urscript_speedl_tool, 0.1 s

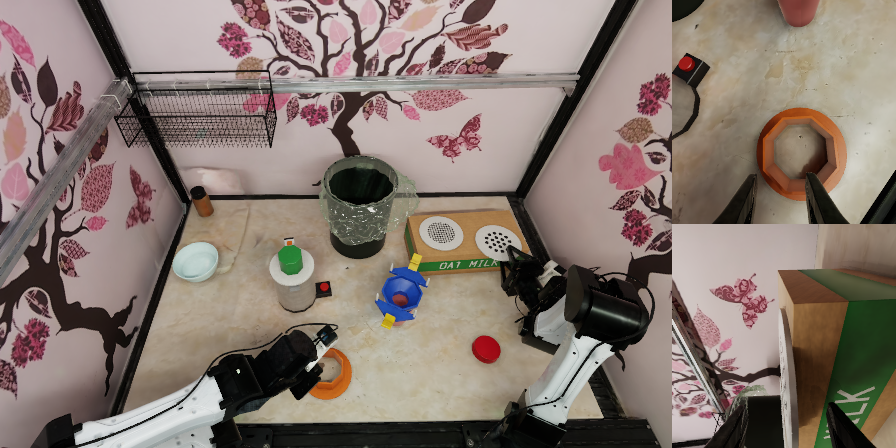R 457 799 558, -17 8 98, 0 100 -9, 54. L -56 800 284, 42 77 48, 63 14 -77, 36. Camera 905, -1 76 65, 100 1 0

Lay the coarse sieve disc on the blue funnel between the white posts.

speedl(in_tool([0.000, 0.000, 0.000, 0.00, 0.00, 0.00]), a=5) # right
rq_move(105) # right
speedl(in_tool([-0.034, 0.006, -0.005, -0.08, -0.07, -0.07]), a=5) # left
rq_move(154) # left
